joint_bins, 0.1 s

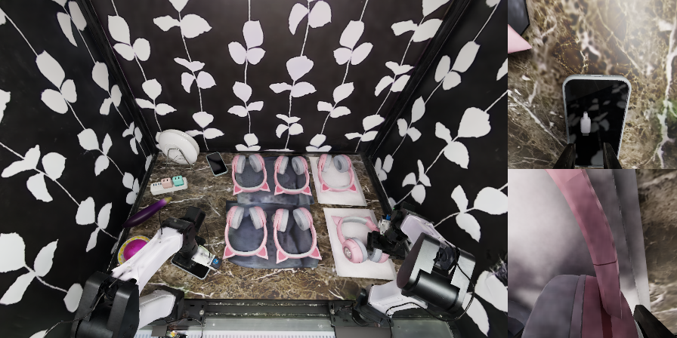R joints -29 86 47 -51 3 -11, 195 -427 45, -3 -5 -100, -33 -94 5, 70. L joints -15 69 38 -57 0 98, 163 260 59, 0 0 -100, -92 40 -1, 27. Camera -109 58 897, 64 -1 -77, 0 -100 2

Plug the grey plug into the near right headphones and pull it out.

128 128 128 128 128 128 194 127 131 126 134 128 128 78
